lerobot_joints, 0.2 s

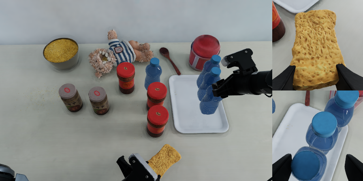R joints -2 90 -54 36 29 -53, 384 -264 172, 58 18 -80, 37 -93 5, 66. L joints -86 101 -24 -46 -41 17, 137 -27 78, 53 -62 -57, -76 -65 0, 44. Camera 12 24 702, 55 0 -84, -1 -100 0
{"right_j1.pos": -1.8, "right_j2.pos": 89.7, "right_j3.pos": -54.4, "right_j4.pos": 35.9, "right_j5.pos": 29.4, "right_j6.pos": -52.8, "right_grip.pos": 66, "left_j1.pos": -85.5, "left_j2.pos": 100.8, "left_j3.pos": -23.9, "left_j4.pos": -46.5, "left_j5.pos": -40.6, "left_j6.pos": 17.4, "left_grip.pos": 44}

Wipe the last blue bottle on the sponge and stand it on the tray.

{"right_j1.pos": 3.2, "right_j2.pos": 88.8, "right_j3.pos": -60.2, "right_j4.pos": 27.6, "right_j5.pos": 33.8, "right_j6.pos": -49.7, "right_grip.pos": 66, "left_j1.pos": -85.5, "left_j2.pos": 100.8, "left_j3.pos": -23.9, "left_j4.pos": -46.5, "left_j5.pos": -40.6, "left_j6.pos": 17.4, "left_grip.pos": 0}
